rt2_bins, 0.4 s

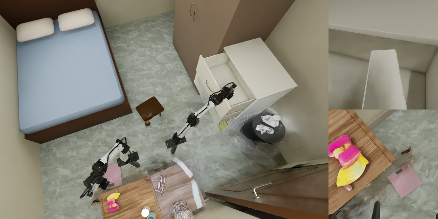R 177 -457 405, 39 -35 -85, -64 -77 2, 94. L -177 840 471, -27 91 -31, 96 28 0, 16. Camera 319 6 1778, -37 14 -92, 35 94 0

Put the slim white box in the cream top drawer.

0 128 128 128 128 128 128 0 128 128 127 127 129 127 227
